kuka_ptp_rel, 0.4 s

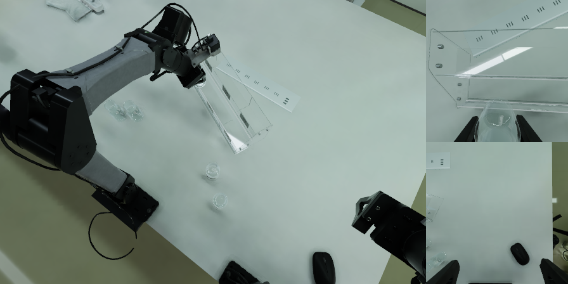R joints -12 77 98 -85 -5 -11, 271 -269 304, 44 1 -90, 0 -100 -1, 92. L joints 9 96 71 -35 13 30, 414 258 123, 50 -14 -85, -40 -91 -8, 43. Camera 104 -17 698, 25 18 -95, 58 -81 0

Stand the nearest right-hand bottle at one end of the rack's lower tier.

L: PTP_REL {A1 -0.74, A2 1.40, A3 -0.64, A4 0.19, A5 -0.72, A6 -0.39}
L: GRIP(30.0)
